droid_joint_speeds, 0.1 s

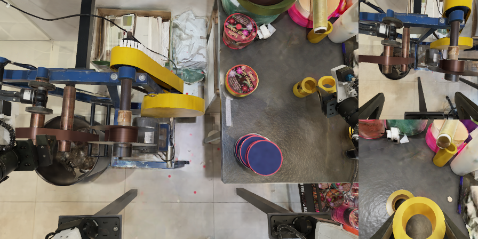R joints -12 89 58 -10 -16 -31, 437 -395 113, 77 12 -63, 33 -92 23, 52. L joints 13 78 97 -85 7 10, 272 395 253, 43 -2 -90, 3 -100 3, 94. Camera 233 53 843, 14 0 -99, -1 -100 0

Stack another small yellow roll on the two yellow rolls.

[0.02, 0.03, -0.47, 0.90, -0.12, 0.62, 0.52, 0.00, 0.00, 0.00, 0.00, 0.00, 0.00, 0.00]
